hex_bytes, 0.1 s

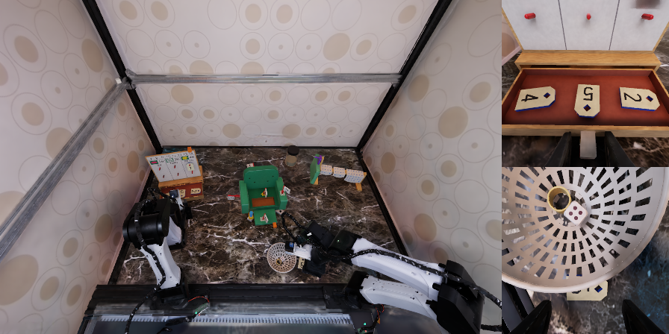R 214 846 237, -24 97 7, 28 0 96, 67. L -316 863 496, -19 41 89, 98 -1 21, 34. Camera 884, 0 77 64, 100 -1 0

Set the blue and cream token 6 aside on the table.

7F77F582F8008008004A9800800800800800800A45
